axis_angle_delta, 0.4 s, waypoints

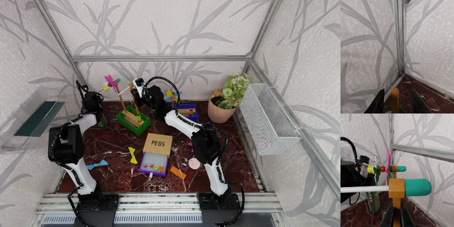R 471 141 351, 62 78 0, 78 -62 0, 8. L 542 450 241, 78 59 -20, 59 -80 -5, 36. Camera -134 -61 878, 65 0 -76, -1 -100 0

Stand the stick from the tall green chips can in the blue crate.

right position: 0.0 0.1 0.0; rotation: 0.61 0.77 -0.22 0.3; gripper: 0.0
left position: 0.0 0.5 -0.7; rotation: -0.41 0.90 0.13 2.0; gripper: 3.6
